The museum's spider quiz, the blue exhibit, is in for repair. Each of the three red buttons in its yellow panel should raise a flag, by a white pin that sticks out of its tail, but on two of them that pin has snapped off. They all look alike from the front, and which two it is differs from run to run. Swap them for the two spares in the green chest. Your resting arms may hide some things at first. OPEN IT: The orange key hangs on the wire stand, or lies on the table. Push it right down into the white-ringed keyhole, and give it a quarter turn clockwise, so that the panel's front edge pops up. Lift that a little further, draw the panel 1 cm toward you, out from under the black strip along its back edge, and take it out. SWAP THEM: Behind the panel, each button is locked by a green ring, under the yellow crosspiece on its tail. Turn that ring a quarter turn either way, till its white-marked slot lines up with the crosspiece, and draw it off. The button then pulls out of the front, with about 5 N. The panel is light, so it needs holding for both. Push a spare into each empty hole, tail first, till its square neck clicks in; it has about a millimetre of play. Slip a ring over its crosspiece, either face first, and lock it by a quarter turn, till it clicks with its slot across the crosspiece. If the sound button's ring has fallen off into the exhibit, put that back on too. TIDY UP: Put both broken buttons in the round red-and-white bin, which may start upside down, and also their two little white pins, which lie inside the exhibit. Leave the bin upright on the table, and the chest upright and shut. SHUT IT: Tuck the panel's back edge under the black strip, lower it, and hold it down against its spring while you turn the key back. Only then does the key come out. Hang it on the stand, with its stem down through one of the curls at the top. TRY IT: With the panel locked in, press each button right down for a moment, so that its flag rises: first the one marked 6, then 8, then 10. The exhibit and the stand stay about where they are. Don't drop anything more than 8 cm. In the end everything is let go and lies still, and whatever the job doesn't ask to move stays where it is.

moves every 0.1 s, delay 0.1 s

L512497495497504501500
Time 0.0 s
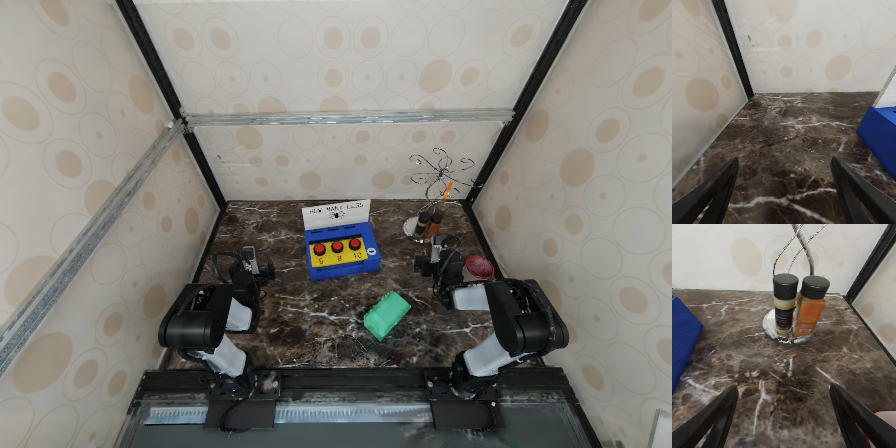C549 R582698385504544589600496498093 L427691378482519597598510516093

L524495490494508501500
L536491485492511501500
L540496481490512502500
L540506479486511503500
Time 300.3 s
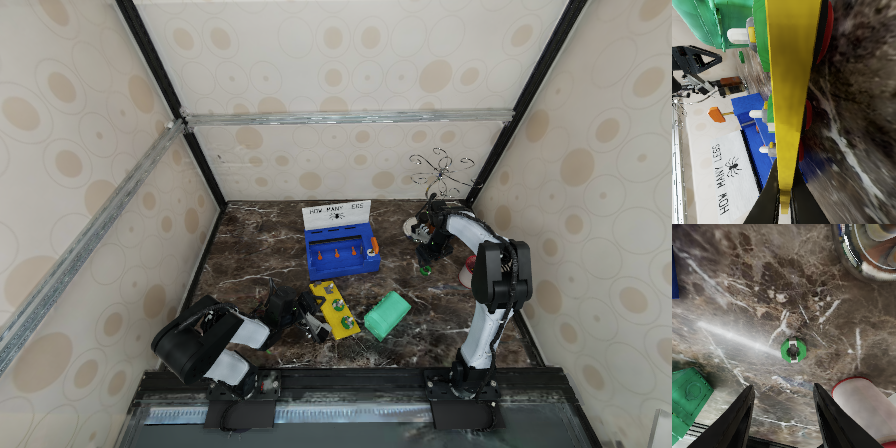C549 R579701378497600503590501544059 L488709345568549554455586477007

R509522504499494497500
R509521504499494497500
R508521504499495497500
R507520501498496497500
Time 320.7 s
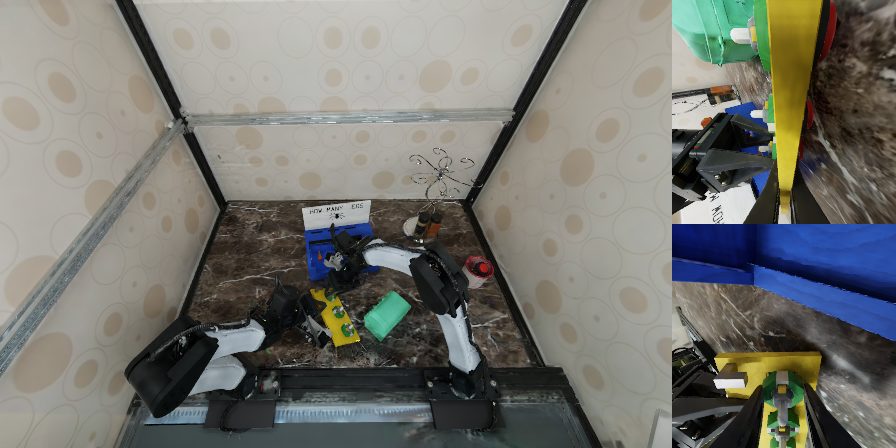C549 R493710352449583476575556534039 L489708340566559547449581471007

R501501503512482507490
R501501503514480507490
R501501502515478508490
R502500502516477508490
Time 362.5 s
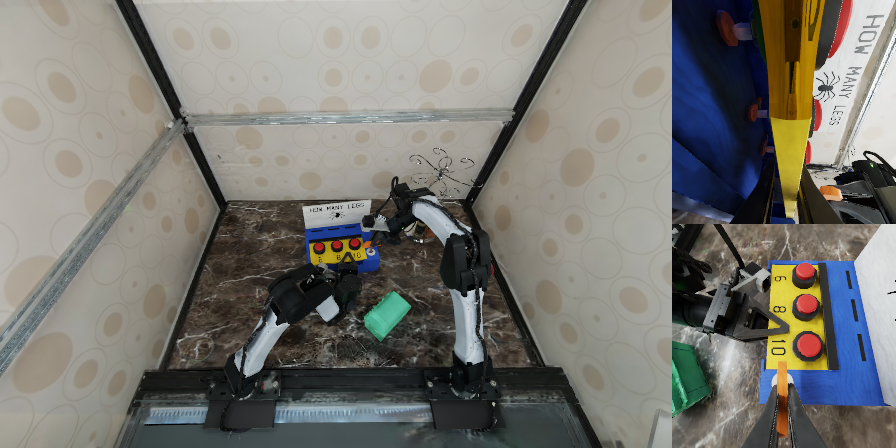C549 R528686387436576490485500599009 L509701387504509600503400508019

R501490500498502505492 L498511503496504499500
R501489500499505504492 L498511503496504499500
R502488500500508504492 L498511503496504499500
R501487500500507503492 L498511503496504499500
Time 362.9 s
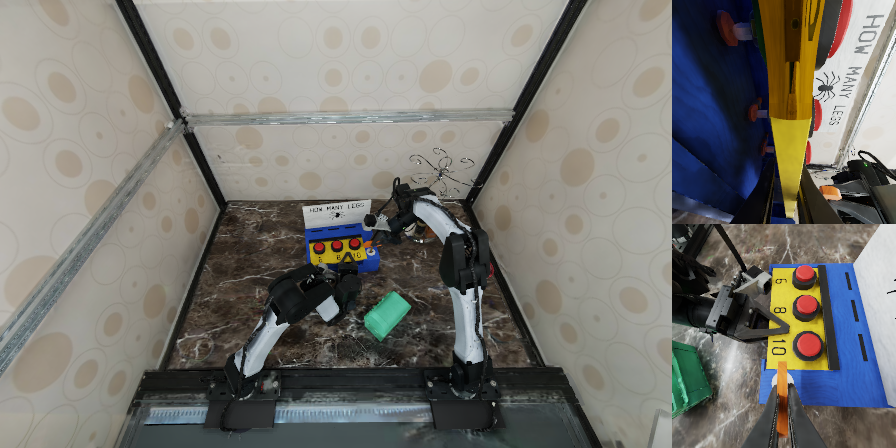C549 R529686387434574489486502599009 L509701387504509600503400508019

R500487501500505503492 L498511503496504499500
R500488501499503502492 L498511503496504499500
R500489500 L498511503496504499500
R500489500 L498511503496504499500
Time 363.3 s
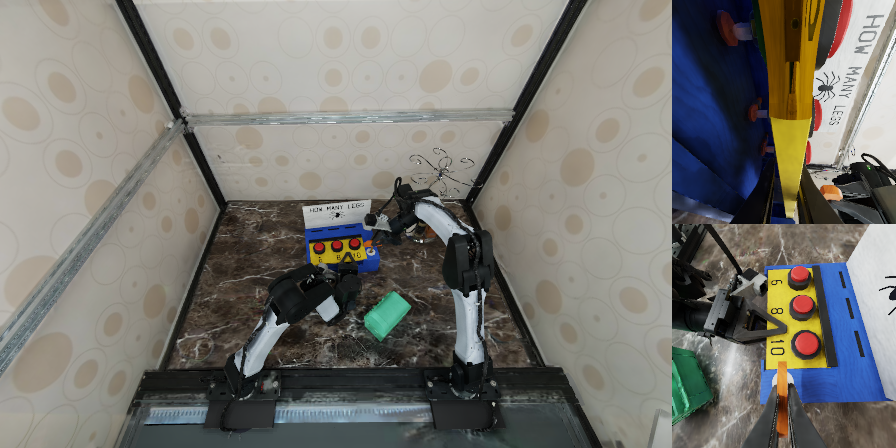C549 R529686387433574492490502599009 L509701387504509600503400508019

R500489500 L498511503496504499500
R500489500 L498511503496504499500
R500489500 L498511503496504499500
R500490500 L498511503496504499500
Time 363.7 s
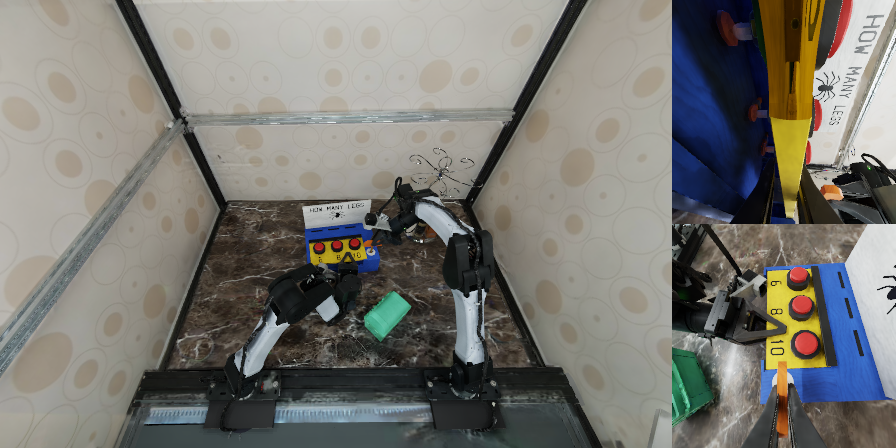C549 R529685387433574492491502600009 L509701387504509600503400508019

R500492500 L498511503496504499500
R500496500 L498511503496504499500
L498511503496504499500
L498511503496504499500
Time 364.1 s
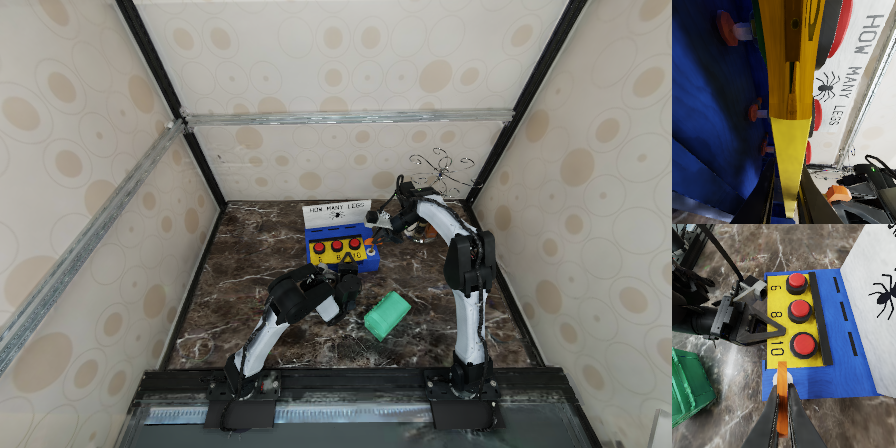C549 R529683388432573493491502600009 L509701387504509600503400508019

L498511503496504499500
L498511503496504499500
L498511503496504499500
L498511503496504499500
L498511503496504499500
L498511503496504499500
L498511503496504499500
L498511503496504499500
R499498500 L498511503496504499500
R499496500500501500492 L498511503496504499500
R498493499500506500492 L498511503496504499500
R497493497499510500492 L498511503496504499500
R498491498500517500492 L498511503496504499500
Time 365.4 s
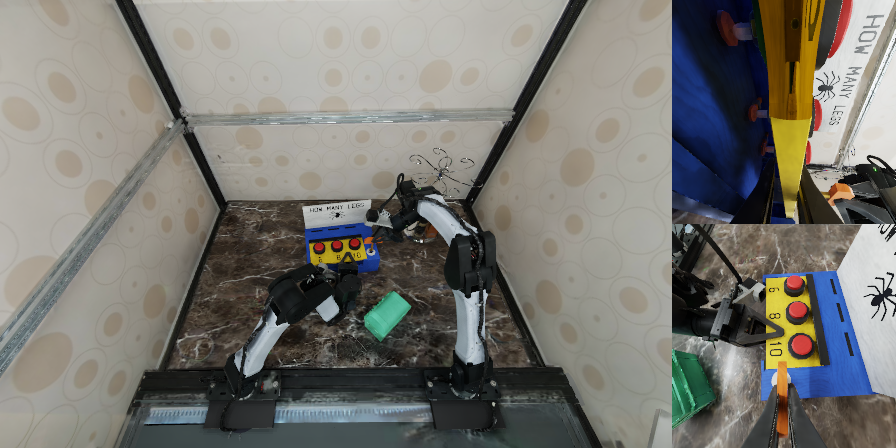C549 R529681388432573495494501600009 L509701387504509600503400508019

R498490501500521500492 L498511503496504499500
R498492504501524500492 L498511503496504499500
R498494508501526499492 L498511503496504499500
R500495511501528498492 L498511503496504499500
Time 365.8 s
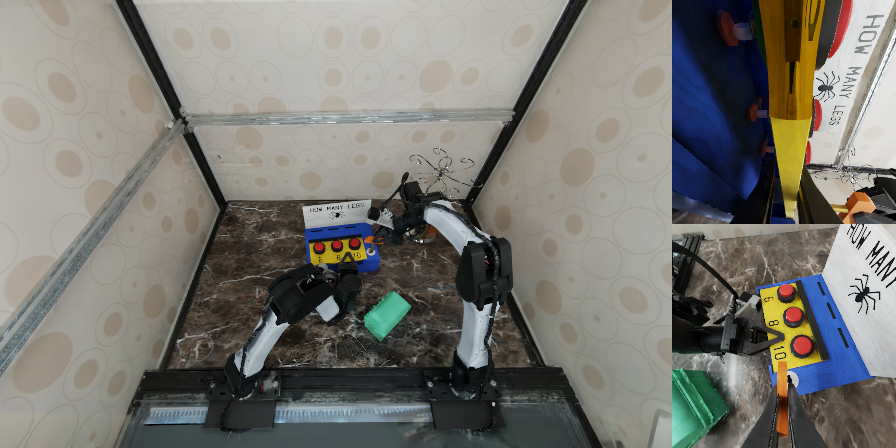C549 R529677385430572504509503600009 L509701387504509600503400508019

R500494513501529498492 L498511503496504499500
R501493513502529498492 L498511503496504499500
R502493513502530498492 L498511503496504499500
R503494513502527498492 L498511503496504499500
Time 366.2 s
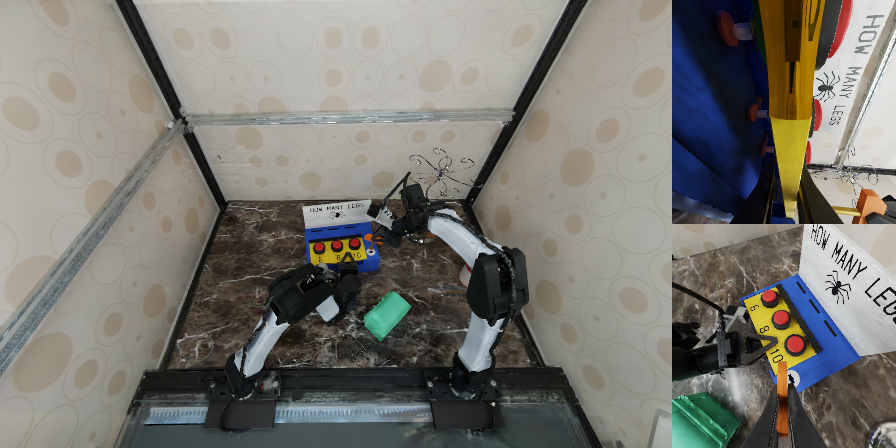C549 R529674385433572519532504595009 L509701387504509600503400508019

R503495514502525499492 L498511503496504499500
R504499513503519499492 L498511503496504499500
R504503512503513498492 L498511503496504499500
R503504510503509498492 L498511503496504499500
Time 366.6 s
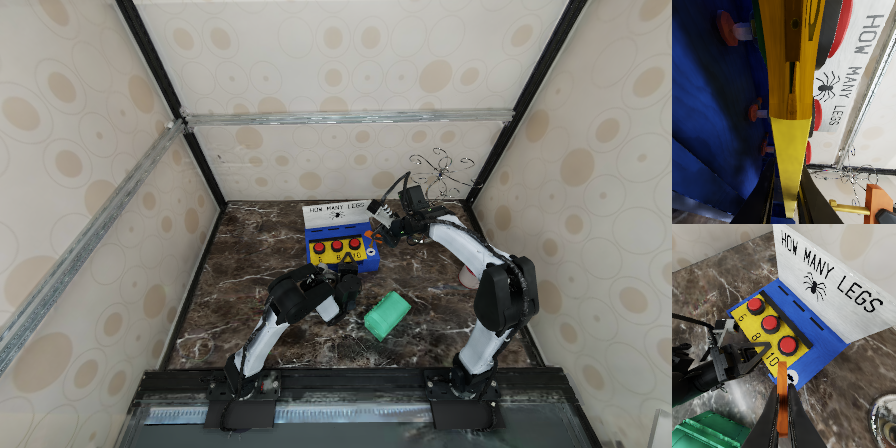C549 R528671385439572532552505586009 L509701387504509600503400508019

R503503510503506498492 L498511503496504499500
R502503508503504498492 L498511503496504499500
R502504507503504498492 L498511503496504499500
R501504506503503498492 L498511503496504499500
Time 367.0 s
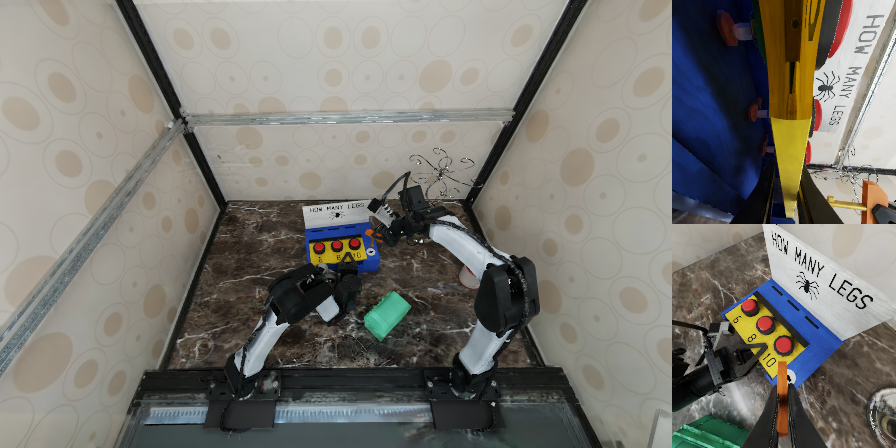C549 R529671387441573535555504583009 L509701387504509600503400508019

R501503504502502499492 L498511503496504499500
R500499503 L498511503496504499500
R500498502 L498511503496504499500
L498511503496504499500
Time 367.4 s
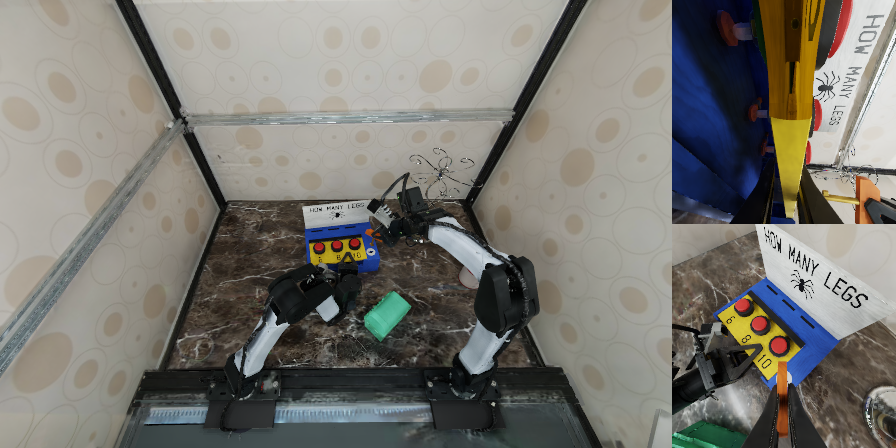C549 R529672388443573538557502582009 L509701387504509600503400508019

L498511503496504499500
L498511503496504499500
L498511503496504499500
L498507503496504499505
L498504503496504499505
L498501503497504499507
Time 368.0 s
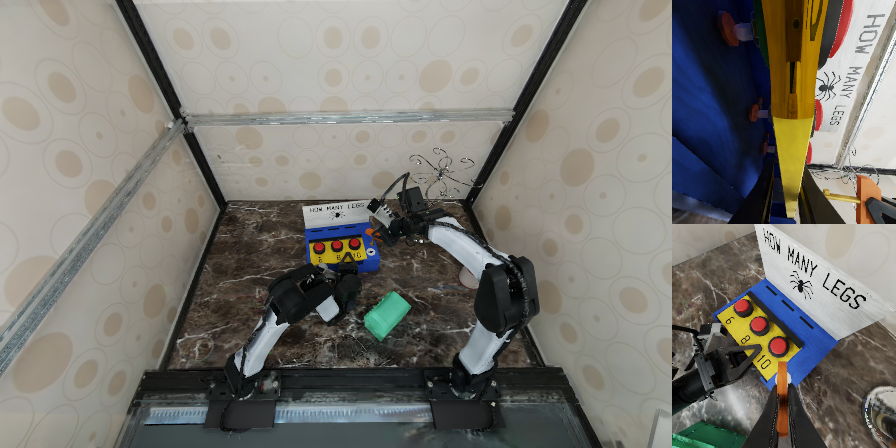C549 R529672388443573538557502582009 L508701387504509600504400509022

L498497503497504498505
L498496503497504498500
L498496503498503497500
L500495499498503497500
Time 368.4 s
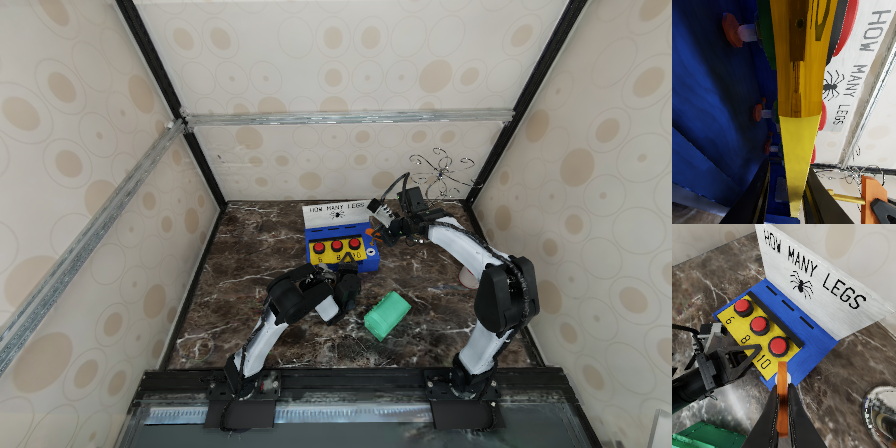C549 R529672388443573538557502582009 L508702386505511599505401511029

L502495496499503497500
L502494491499503497500
L503494486499503497500
L504493479499503497500
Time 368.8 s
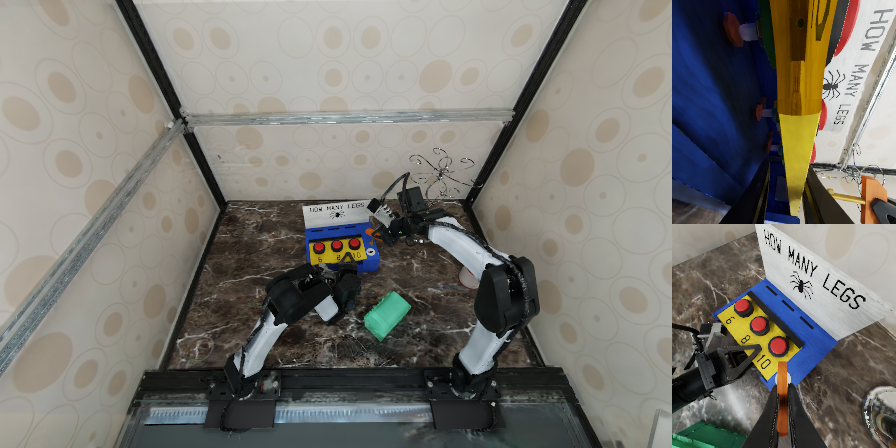C549 R529672388443573539557501582009 L508702386505512599505401512029

L503492474500501497500
L502491468500501498500
L501489466500501499500
L495488467501503503500
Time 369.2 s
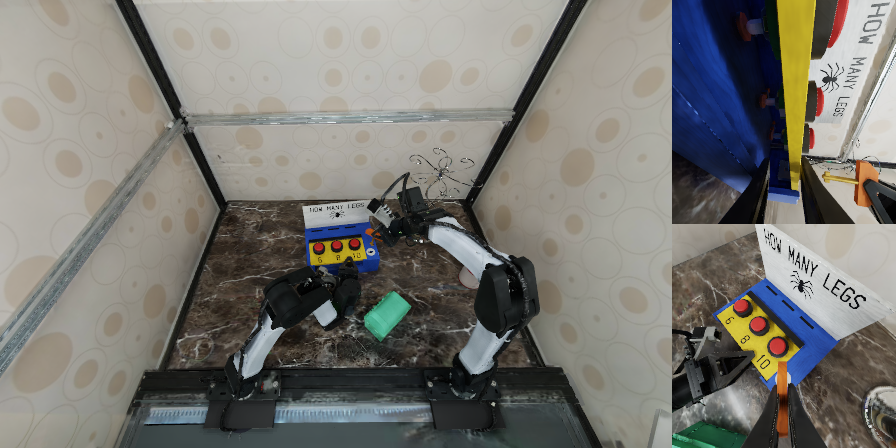C549 R529672388443573538557502582009 L510702380510514599507401513029

L490486469501505506500
L484480476503508509500
L482469483505510509500
L484464488506512509495
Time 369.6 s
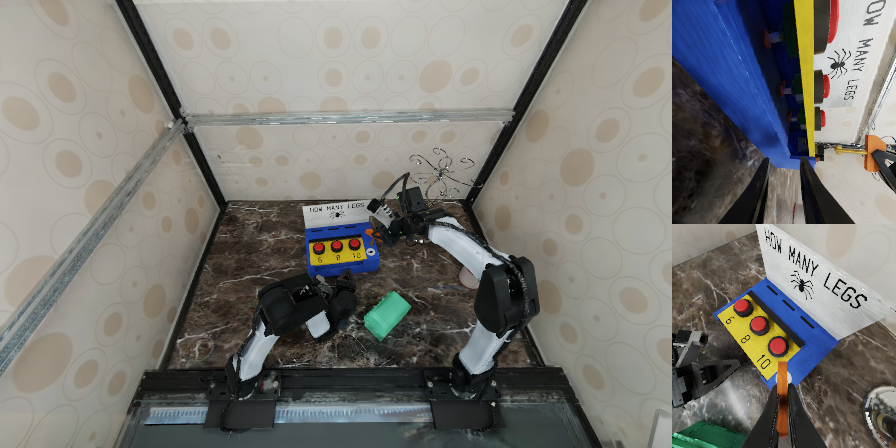C549 R529672388443573538557502582009 L507706370517521596523404517029

L484464492506513509495
L485466496506514510495
L485469498506516512500
L486470501506516513500
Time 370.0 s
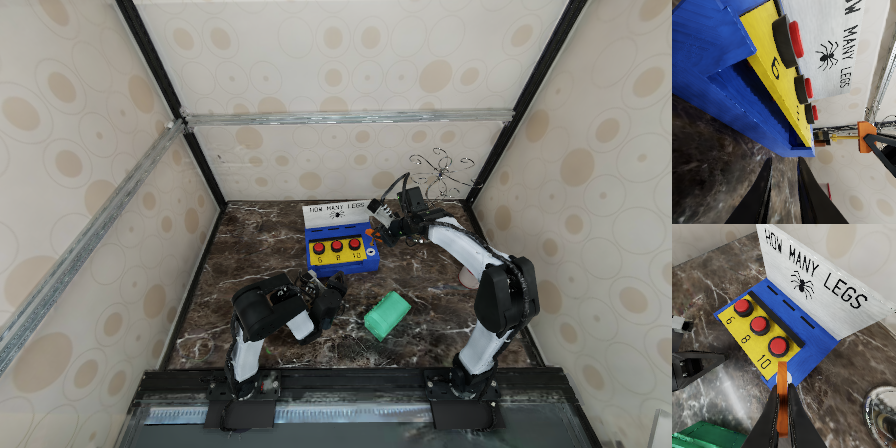C549 R529672388443573538557502582009 L501701367528525593539409513023

L486472503506517514500
L488472505505517514500
L488474506505518515500
L488476507504518516494
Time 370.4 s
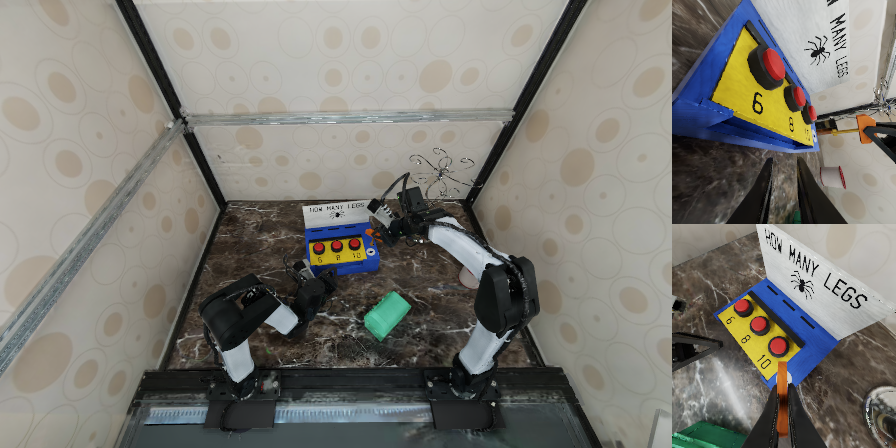C549 R529672388443573538557502582009 L495697369538531587555417505023

L489478508504518517494
R511494492501504500492 L491478510504518517495
R523489484501508500492 L494474514506519516500
R523489484501508500492 L498474511507515510500
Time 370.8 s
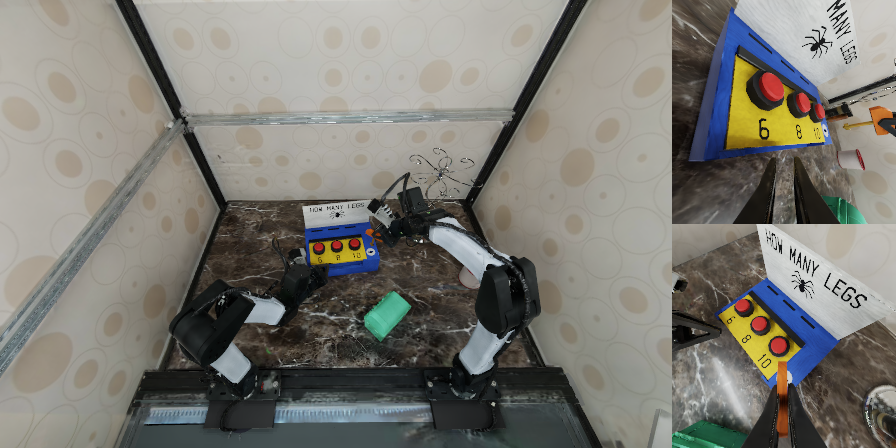C549 R530671386443572538557502582009 L489696372545541579570429497016

R527485486502511500492 L499475510507513509500
R529488487500513499492 L498475510507512509500
R533492483499514498492 L496470515508511509500
R535485486499516499492 L495465518509511509500
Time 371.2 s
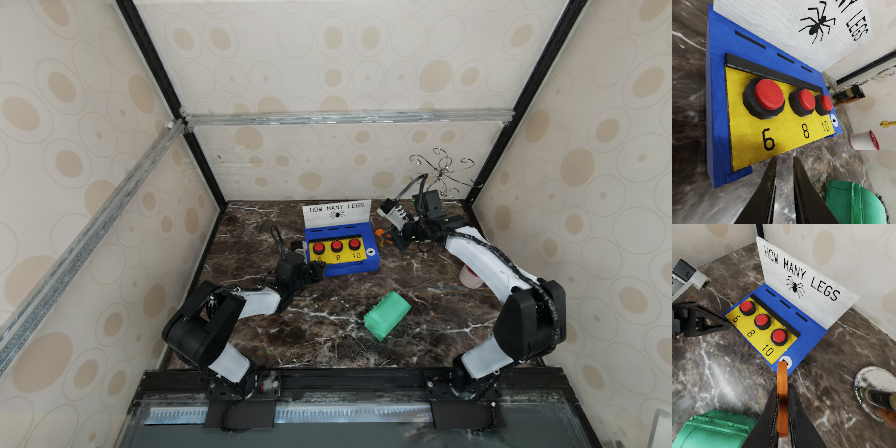C549 R537664380444569546564500577009 L487696374551550570578438488016

R535481489499517499492 L496466517509511509500
R534481491498517499492 L496469516509511510500
R533480496498518498492 L495471516509511510494
R533476500498518498492 L495472517509511511494
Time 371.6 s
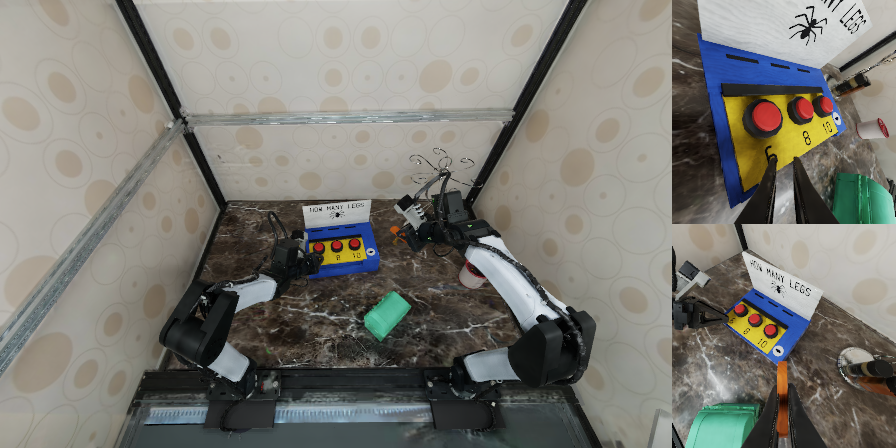C549 R546656376450567554573500569009 L485693378553555565581445479016

R532471504500518499492 L495475517508511511500
R533467508501519499492 L496478517507511512500
R533467509501519499492 L496481516506511512500
R532467511500519499492 L495482516506511512500
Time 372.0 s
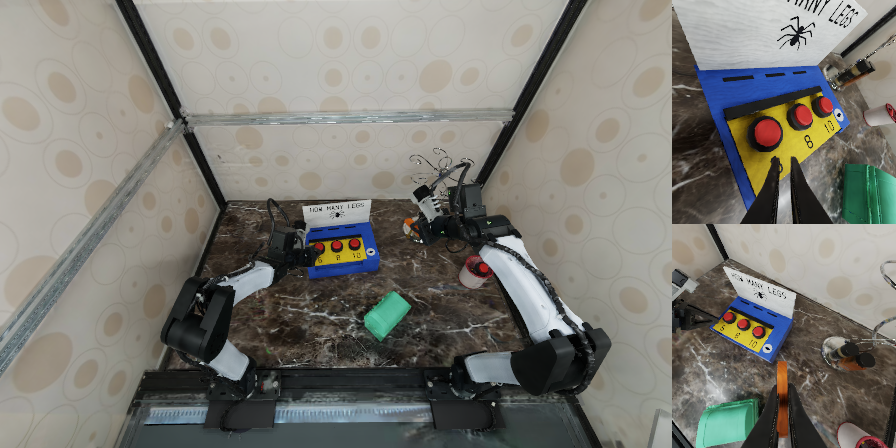C549 R556645376459567562583499555009 L483689382555561558584456467010

R533470514500519499492 L496482515507511512500
R534474517499519499492 L496482515507511512500
R534480519498519499492 L497483514506510512500
R535484520497519499492 L497482515506510513500
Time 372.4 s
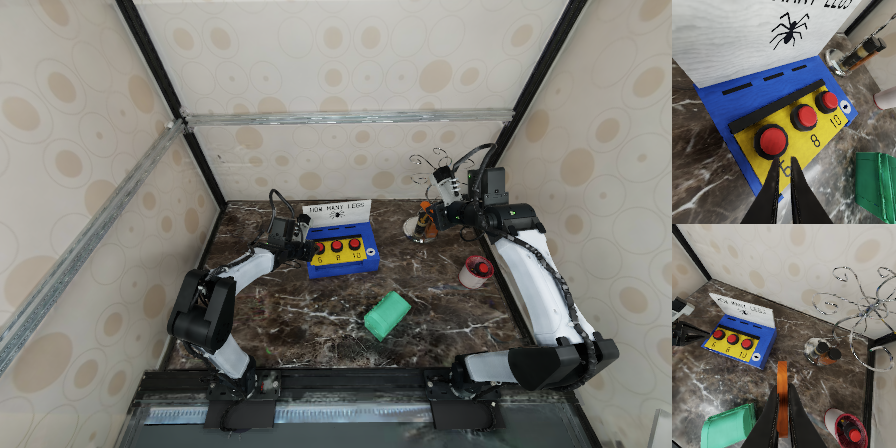C549 R564630378469563571591498541009 L482688385554567551583466456010

R537484520497519500492 L497483514507510513500
R538483520498519500492 L497483513507510513500
R539486518498518500492 L498485511506510512500
R537491516498516499492 L499486510506508512500
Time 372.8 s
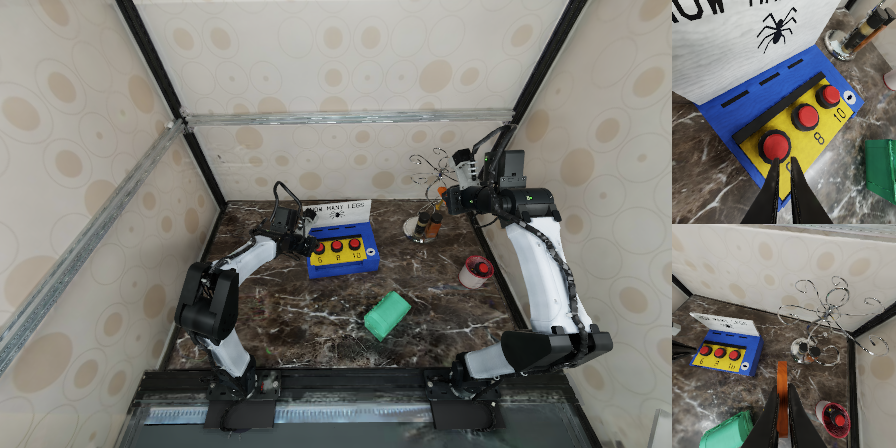C549 R574622383480561576597500526009 L482687387552574544580476446010

R534496514498514499492 L499486510507507510500
R529499513497512499492 L499487509507505509500
R524501513498510499492 L499486509507504508500
R517503512498508499492 L500486510508502506500
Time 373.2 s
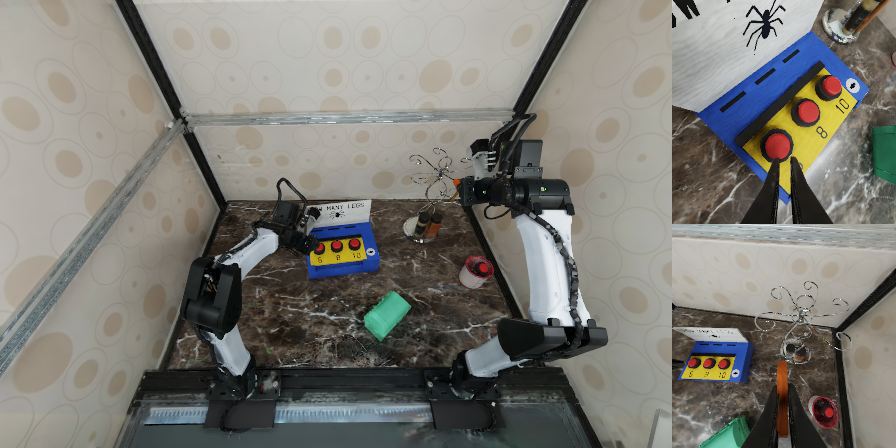C549 R583617385488561578599500515009 L482687387549578538577482439010

R516505511498507499492 L501485511508502506495
R516504511498507499492 L502485511508503507495
R517502511499507499492 L503484512508504508500
R517502511499507499492 L503484511508504508500
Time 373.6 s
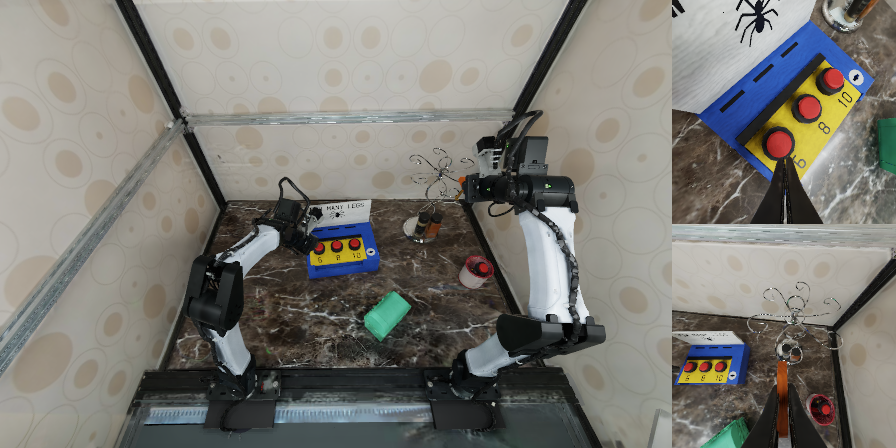C549 R586616386491561579599501511009 L482687387547581536574486435001

R516503511499507499492 L503485510508504508500
R514504511499506499492 L502486510508502506500
R511505511499505499492 L503486509508504508496
R509506511498505499492 L504486509508506510500
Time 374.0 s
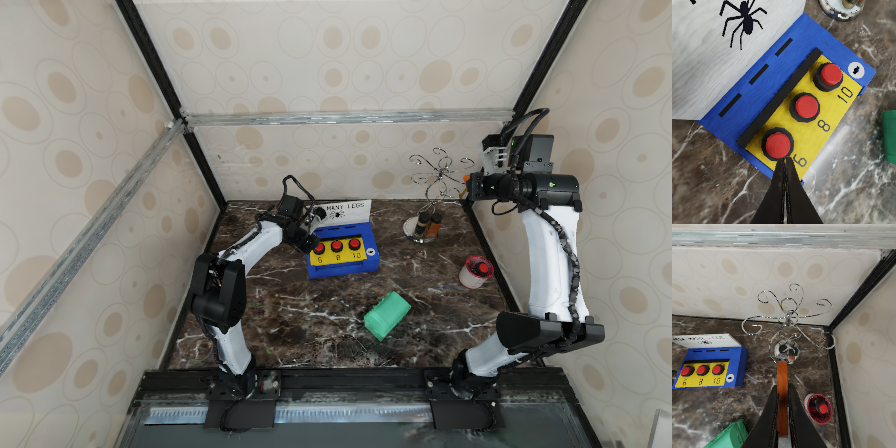C549 R588615386493561579600501509009 L482687387544583533571490431001

R508506511498504498492 L504485510508504508500
R508506510499504498492 L503485510508502505500
R508506510499504498492 L500487509507499503500
R507505509499503499492 L500487510507498502500
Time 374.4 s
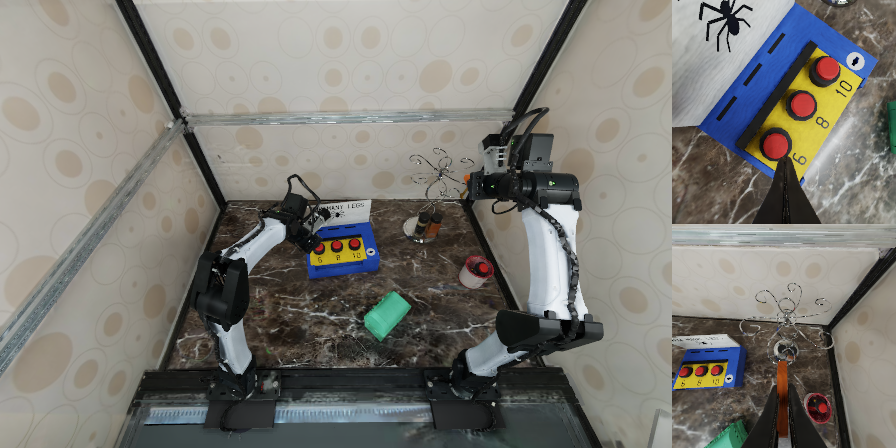C549 R589616386494561579600500507009 L483687387541586530567495426000

R505504507 L501486512508498501500
R503500505 L501485513508498501500
R501496501 L502485512508498500500
R500494500 L503487510507499500500
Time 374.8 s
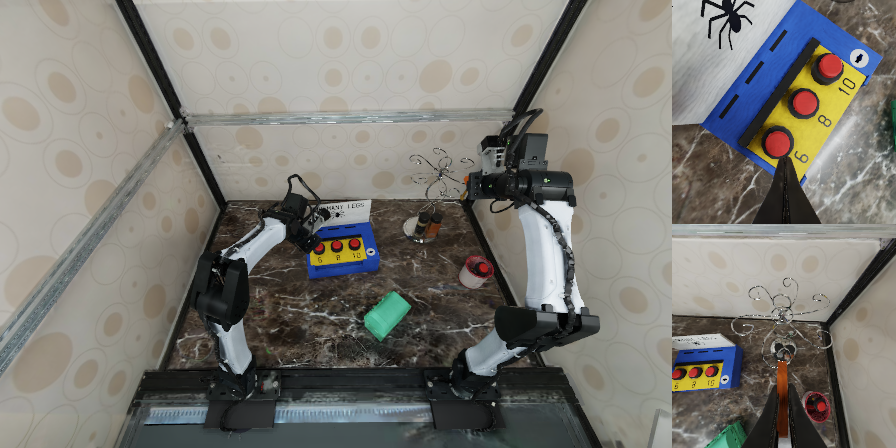C549 R590618388496564577600500505009 L483686387539587532567497426000

R500495500 L502490507505499499500
R500496500 L501492504503499499500
R500497499 L501493502
R499497499 L500494501
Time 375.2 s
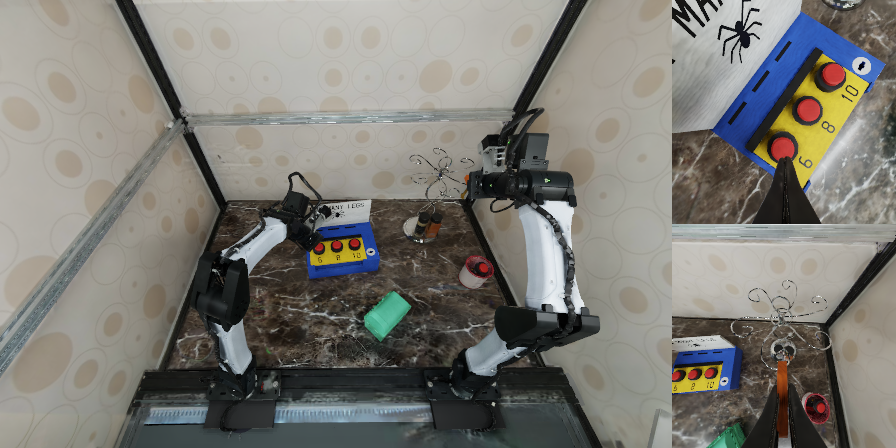C549 R591617389497563578600500505009 L483685389538585535568500426000

R499498499 L500495500
R499498498 L500495499
R499499498 L500496499
L500497499
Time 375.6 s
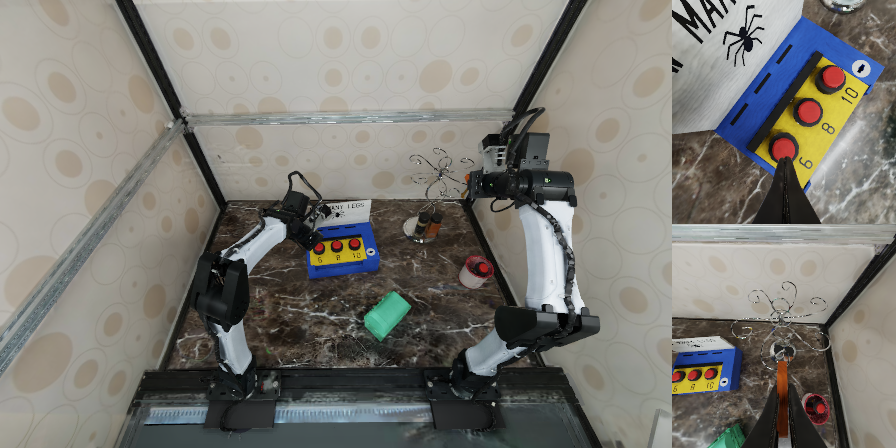C549 R591617389497562578600500504009 L483684390538585536568501427000

hold
hold
L500502499
L500502499
L500502499
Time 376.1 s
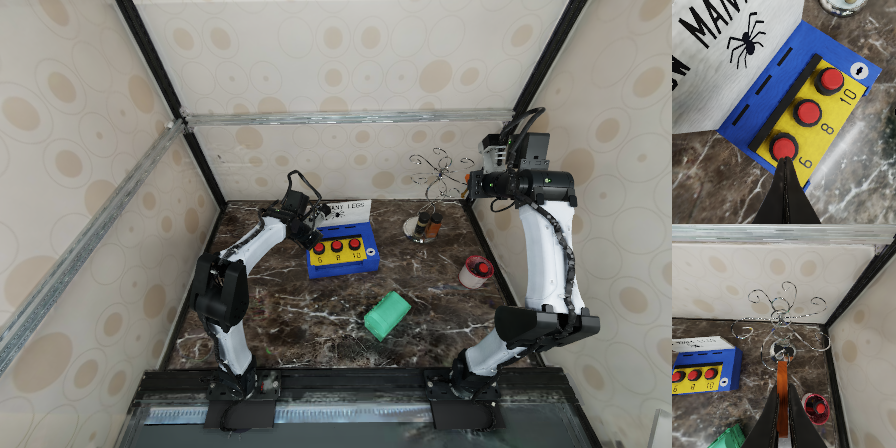C549 R591617389497562578600500504009 L483683390539585537568501427000

hold
hold
L500502499
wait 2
R497503507
R495504514
R494506522498500499492
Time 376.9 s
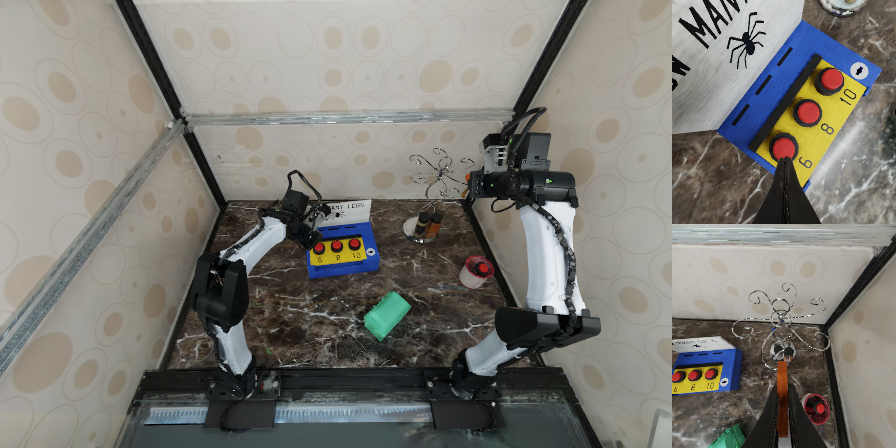C549 R591616388497562579600500504009 L483683390539585537568501427000

R493509530
R495512525497501499492
R497518520496501500492
R498517516497501500492
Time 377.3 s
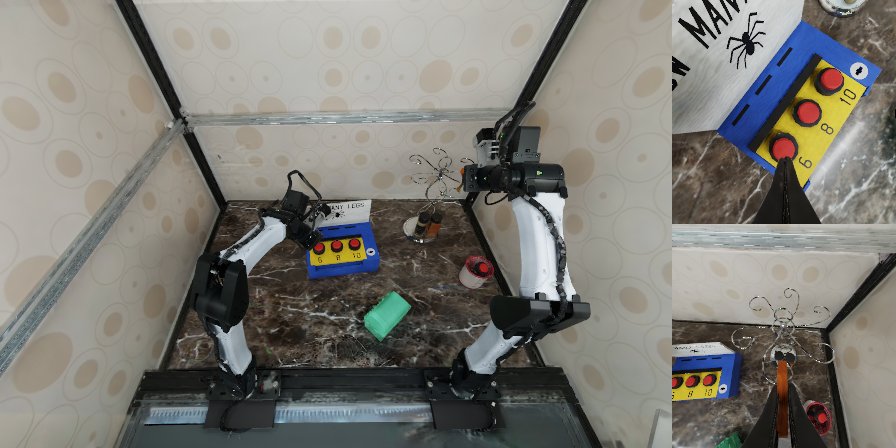C549 R589617395497562579600499505009 L483683390539584537568501427000

R498513514
R497517514
R497521513
R498523512497501500492
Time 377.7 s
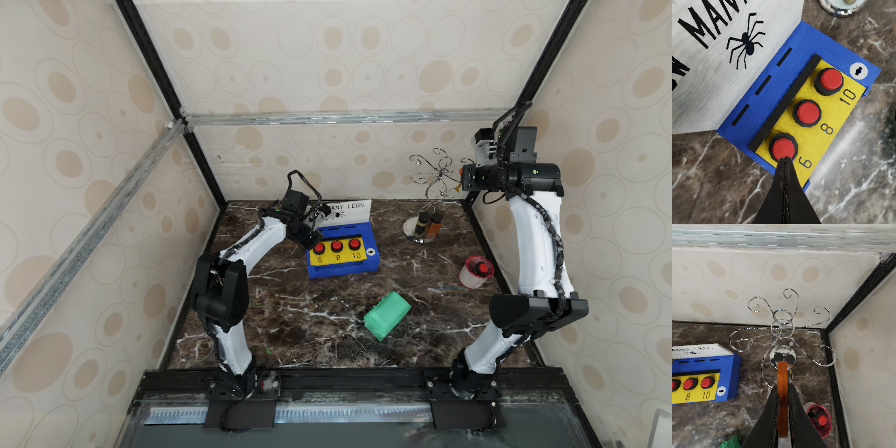C549 R589618396497562579600498505009 L483683390539584537568501427000

R498518510
R498513508
R498513506
R498510504
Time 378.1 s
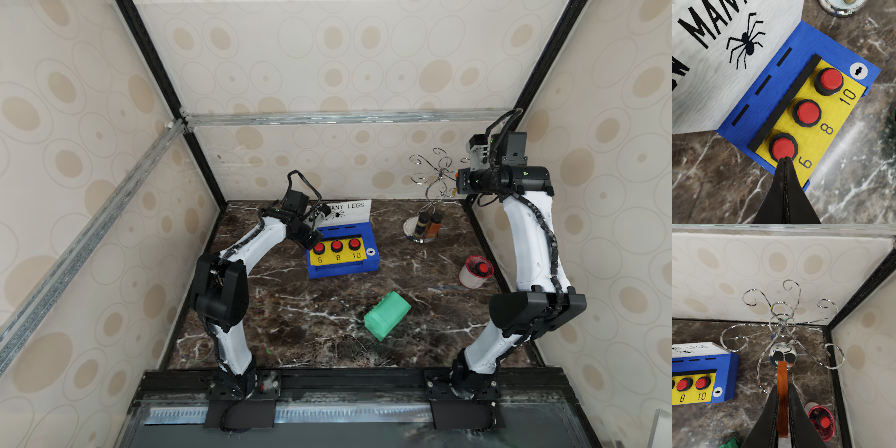C549 R589623399498564577600499504009 L483683390539584537568501427000

R498503503
R497499502
R497498501
R497500501
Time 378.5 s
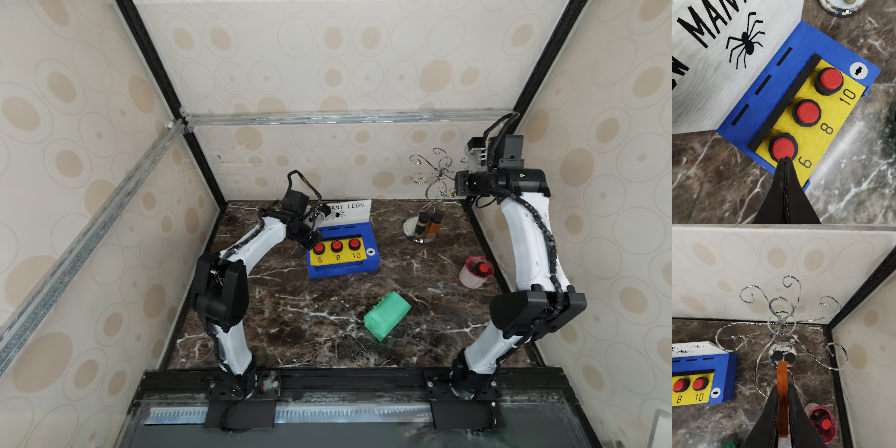C549 R589626399498564577600499504009 L483683390539585537568500427000

R497501501
R498502501
hold
hold
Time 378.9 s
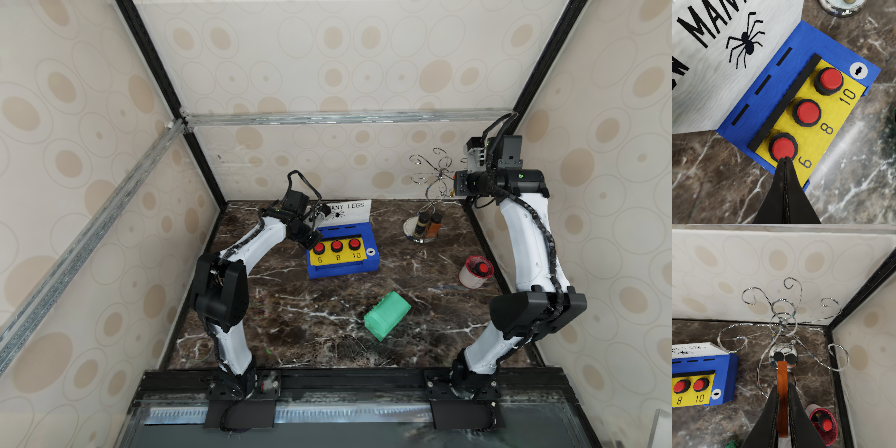C549 R588626399498563577600499504009 L483683390539585537568500427000

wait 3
R500505501498499500492
R500510502496499500492
R501515503495499500492
R501519503493499500492
R501522504492499499492
R501524504492499499492
R501525505491500499492
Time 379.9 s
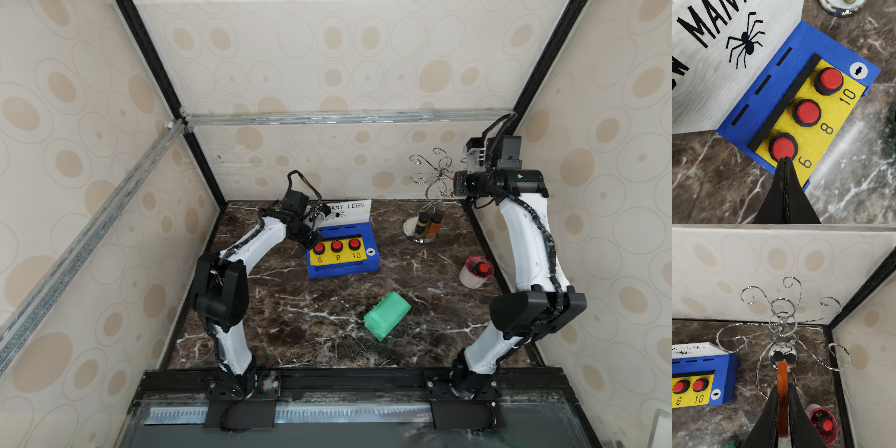C549 R589627400498564577600499504009 L483683390539585537568500427000

R501526504491500500492
R501527505491500499492
R501525504491499499492
R501522503492499499492
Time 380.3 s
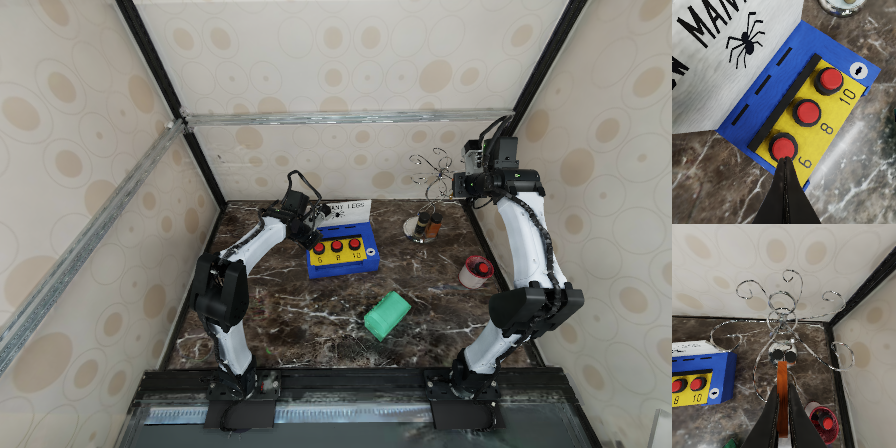C549 R589629400498566575600498503009 L483683390539585537568500427000

R501520503493499500492
R501517502494499500520
R501517502494499500520
R501517502494499500516
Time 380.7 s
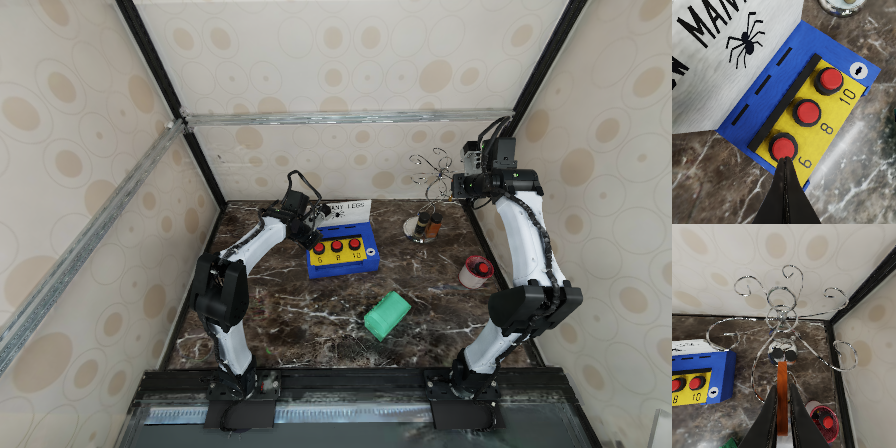C549 R589630401499567574600498503019 L483683390539585537568500427000

R501515502494499500500
R500512501495499500500
R500505499
R500497499
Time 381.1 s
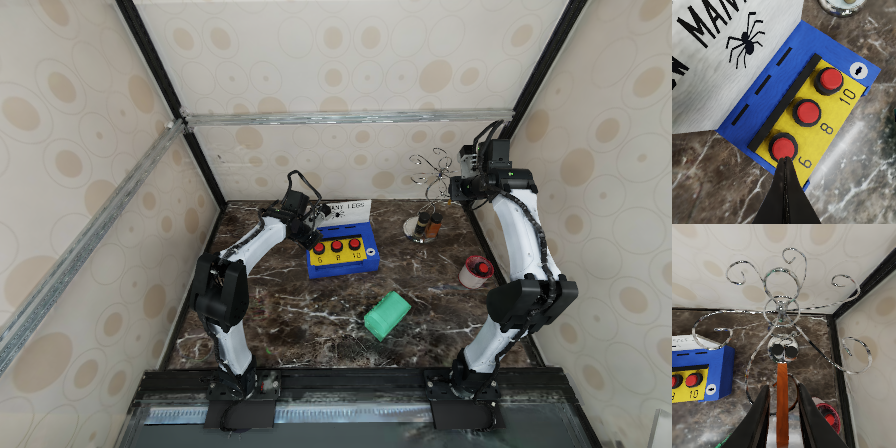C549 R589635401498571570600499504027 L483683390539585537568500427000

R500498499
R499498499
R499498500
R499498501
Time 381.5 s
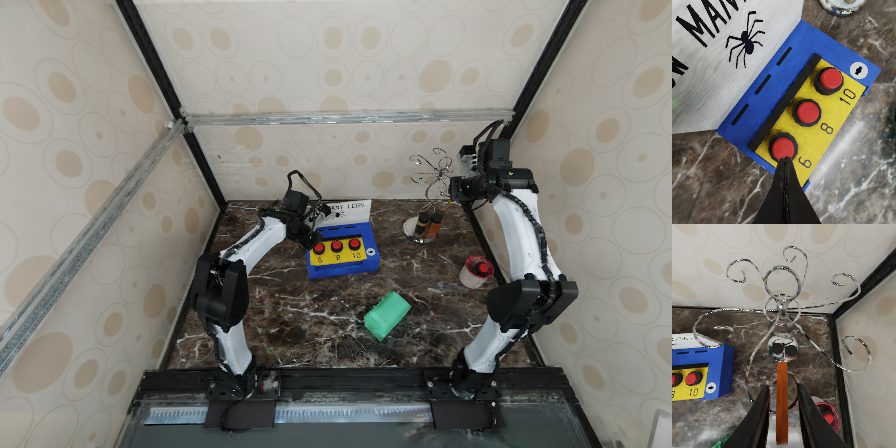C549 R589635401498572570600498504027 L483683390539585537568500427000

R500498501
R500498501
R500498501
R500498501
